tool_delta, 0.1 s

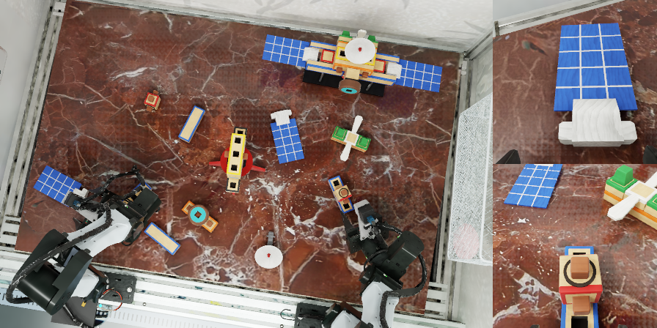R 262 1303 109, -33 50 80, 92 0 38, 47. L -410 1331 125, -76 55 35, 44 3 90, 75. Camera 1361, 0 98 17, 100 0 0

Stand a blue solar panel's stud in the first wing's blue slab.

R500500500500500500501 L503512513496500498501
